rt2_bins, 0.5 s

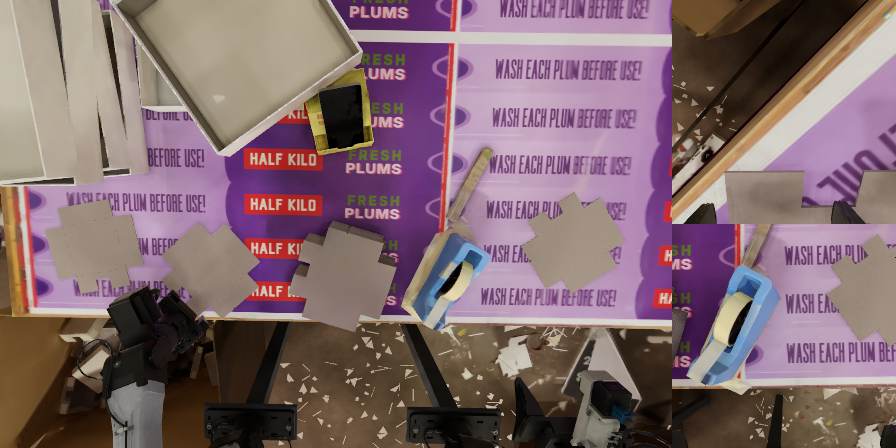R 273 -269 306, 48 1 -88, 1 -100 -1, 92. L 273 352 26, 0 4 -100, 72 69 3, 57. Camera 576 43 846, -14 0 -99, 2 -100 -1

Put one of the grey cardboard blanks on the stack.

0 128 128 128 128 128 128 0 126 127 122 126 134 128 97
